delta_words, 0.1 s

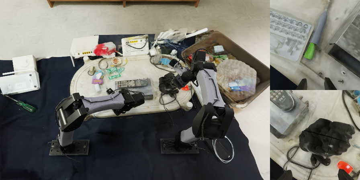R 241 745 455, -33 89 32, 70 0 72, 67. L -98 861 341, -32 88 34, 73 0 68, 26. Camera 916, 1 89 46, 100 -1 0

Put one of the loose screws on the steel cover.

R open 1 L right 9 down 22 away 4 tipnear 3 cw 2 tipright 3 open 1
